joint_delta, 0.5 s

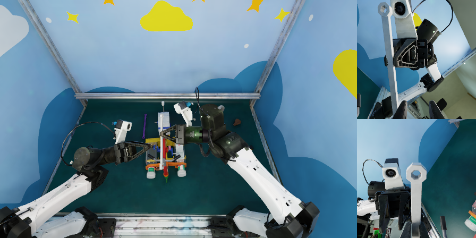R joints 34 71 74 -24 -44 38, 243 -15 359, 19 95 -27, 53 -33 -78, 8. L joints -29 63 32 61 54 -81, 194 45 355, 7 -96 27, -57 19 80, 25. Camera -99 -61 871, 63 -1 -78, -1 -100 0

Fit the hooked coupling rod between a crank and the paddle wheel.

R519454442608475565492 L500503495501493502499
